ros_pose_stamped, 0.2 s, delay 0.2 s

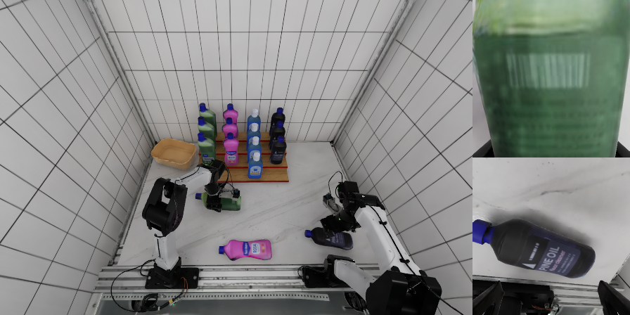R 155 -350 114, 4 -12 -99, 25 -96 12, 92. L 310 139 39, -2 -18 -98, -100 6 1, 79. Camera -120 54 889, 64 0 -76, 0 -100 -1
right_pose: {position: {x: 0.1550, y: -0.3496, z: 0.1143}, orientation: {x: 0.990, y: 0.128, z: 0.010, w: 0.062}}
right_gripper: {position: 0.0916}
left_pose: {position: {x: 0.3099, y: 0.1391, z: 0.0391}, orientation: {x: 0.681, y: -0.726, z: 0.057, w: 0.071}}
left_gripper: {position: 0.0791}

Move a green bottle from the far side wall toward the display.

right_pose: {position: {x: 0.1565, y: -0.3477, z: 0.1009}, orientation: {x: 0.944, y: 0.329, z: 0.003, w: 0.026}}
left_pose: {position: {x: 0.3100, y: 0.1124, z: 0.0512}, orientation: {x: 0.639, y: -0.761, z: 0.073, w: 0.085}}
left_gripper: {position: 0.0628}
